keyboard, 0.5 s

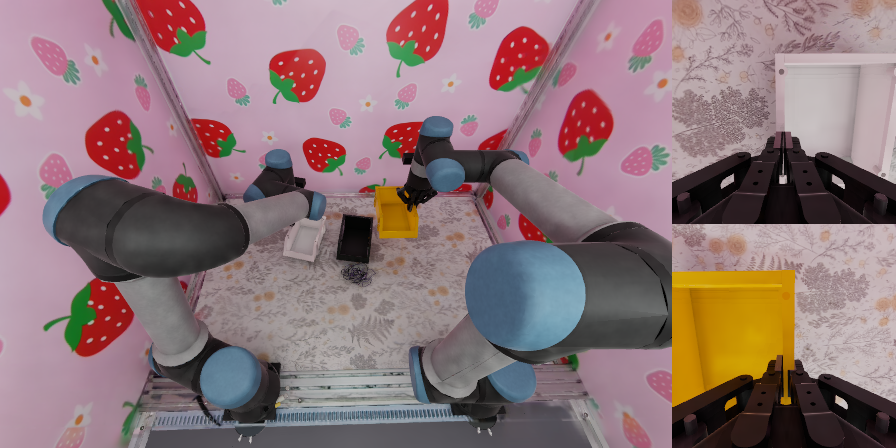R 248 657 605, 0 100 0, 100 0 1, 3. L -170 782 645, 0 100 0, 97 0 -25, 1. Camera 895, 0 78 63, 100 0 0

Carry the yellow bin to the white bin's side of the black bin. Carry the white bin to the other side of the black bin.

R> x2 L> f6 z31
